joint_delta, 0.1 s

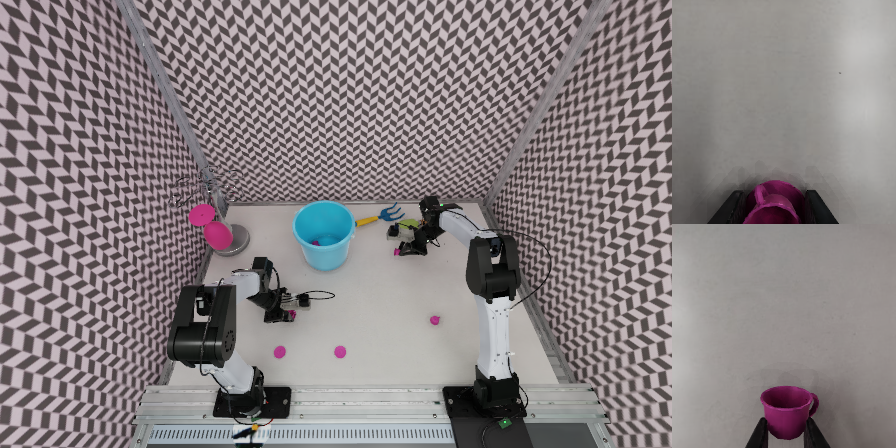R joints 8 133 108 -58 -31 -76, 459 -156 52, 3 52 -86, 100 -7 -1, 21. L joints 0 94 44 -39 25 90, 241 232 14, -2 -43 -90, -100 0 2, 34. Camera -102 65 887, 64 2 -77, 0 -100 -2

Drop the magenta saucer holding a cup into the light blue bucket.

R500500500500500500494 L504492538459509502493
